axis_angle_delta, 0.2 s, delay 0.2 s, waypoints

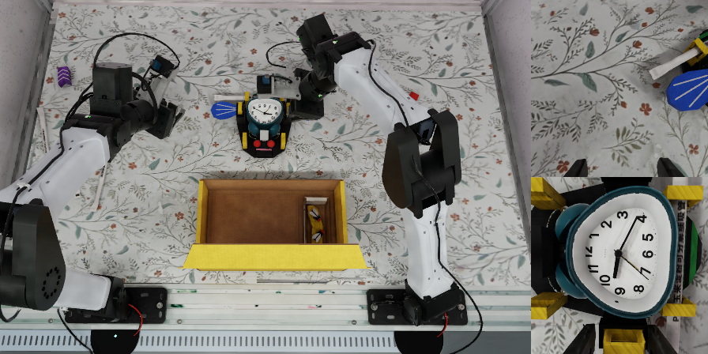R 422 -51 52, 0 38 -92, 100 -1 0, 40. L 403 208 101, 58 -36 -73, -51 -86 2, 47. Camera -6 11 867, 31 -1 -95, 1 -100 1

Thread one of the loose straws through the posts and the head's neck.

right position: 0.4 0.2 1.7; rotation: -0.24 -0.97 -0.02 0.5; gripper: 4.0
left position: -1.7 2.2 2.6; rotation: 0.96 0.07 -0.27 0.4; gripper: 4.7
